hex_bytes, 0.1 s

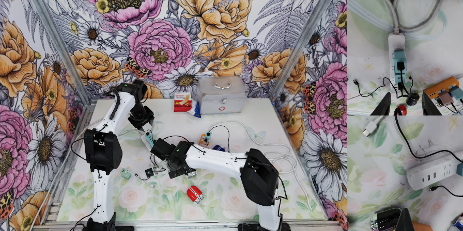R -12 804 383, -13 94 31, -34 -33 88, 0. L -128 733 551, 21 98 3, 76 -19 62, 43. Camera 881, 0 76 65, 100 0 0

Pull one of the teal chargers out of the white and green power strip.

800800800800800800FFF8047E68AF8417D07EC86F
